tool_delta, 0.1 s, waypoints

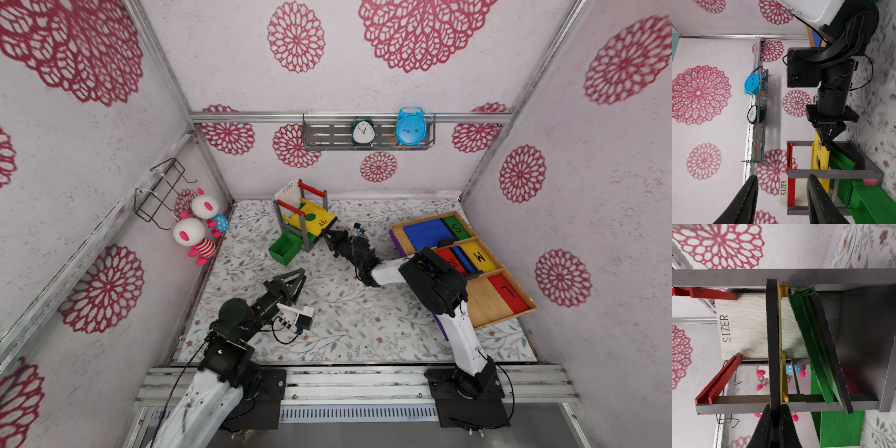R -44 669 517, -72 1 69, 1 100 -1, 6. L -97 561 284, 66 0 75, 0 100 0, 39. Camera 800, 0 77 64, 100 0 0

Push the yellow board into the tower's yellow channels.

R498504517500500500494 L500501500500500500501
